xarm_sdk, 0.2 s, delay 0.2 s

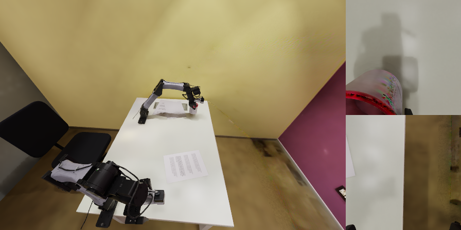R 275 -431 307, 44 1 -90, 3 -100 0, 92. L 524 430 133, 37 -3 -93, -5 -100 2, 9. Camera 384 -560 898, -6 75 -66, 100 8 0
right.set_servo_cartesian([274.8, -430.6, 306.5, -179.9, -26.0, 1.8])
right.set_gripper_position(850)
left.set_servo_cartesian([524.2, 430.1, 133.3, 178.9, -21.9, -2.4])
left.set_gripper_position(87)

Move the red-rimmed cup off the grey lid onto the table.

left.set_servo_cartesian([531.3, 427.7, 91.7, 179.7, -18.9, -1.3])
left.set_gripper_position(37)
